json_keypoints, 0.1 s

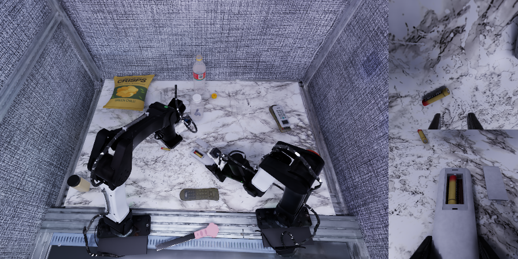R 241 -50 14, 56 66 -51, 76 -65 0, 44. L 314 124 68, 0 3 -100, -75 -66 -2, 24. Camera -100 20 882, 51 0 -86, -5 -100 -3
{"right": {"points": [174.2, -129.3, 74.7, 216.8, -29.7, 13.9, 265.7, -71.2, 14.1]}, "left": {"points": [314.3, 120.5, 188.3, 298.0, 109.0, 67.9, 331.0, 138.4, 68.8]}}

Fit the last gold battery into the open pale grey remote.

{"right": {"points": [174.2, -129.3, 74.7, 225.8, -37.4, 13.9, 256.6, -63.5, 14.0]}, "left": {"points": [318.7, 141.4, 188.5, 295.7, 132.5, 68.9, 338.9, 145.1, 68.2]}}
